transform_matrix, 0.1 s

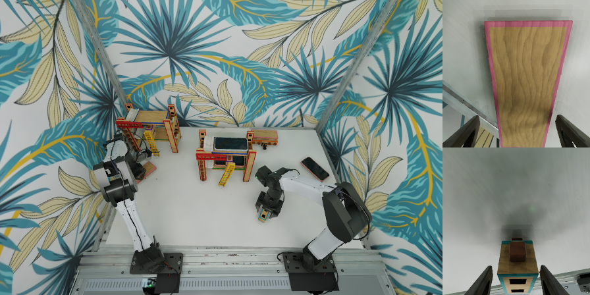R 191 -149 38, -22 12 -97, -48 -87 0, 53. L 403 490 32, 3 2 -100, -65 -76 -4, 85. Camera -114 65 896, 62 -2 -78, -1 -100 2
right matrix: 0.846 -0.485 -0.223 0.191 -0.469 -0.875 0.122 -0.149 -0.254 0.002 -0.967 0.038; gripper: 0.053
left matrix: 0.763 -0.646 0.035 0.403 -0.647 -0.763 0.019 0.490 0.014 -0.037 -0.999 0.032; gripper: 0.085

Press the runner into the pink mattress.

right matrix: 0.842 -0.490 -0.226 0.188 -0.475 -0.872 0.122 -0.149 -0.256 0.005 -0.967 0.034; gripper: 0.054
left matrix: 0.769 -0.640 0.015 0.397 -0.640 -0.769 0.006 0.487 0.008 -0.014 -1.000 0.016
